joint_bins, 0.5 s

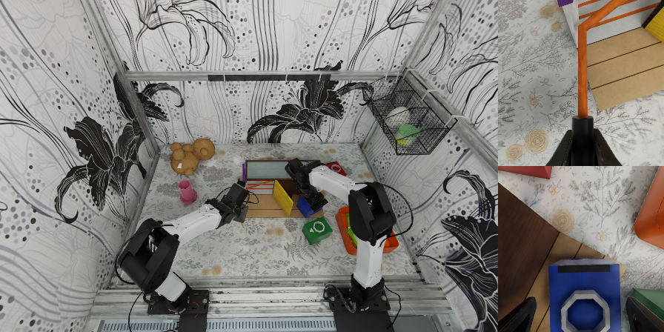R joints 26 113 85 -61 26 91, 363 -209 80, 19 -39 -90, -90 -43 -1, 88. L joints -38 88 51 -22 -9 -15, 309 110 87, 52 -16 -84, -33 -94 -2, 17. Camera -146 69 908, 64 -1 -77, -2 -100 0

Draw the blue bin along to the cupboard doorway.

140 78 76 173 136 74 254 138 151 151 131 146 157 0
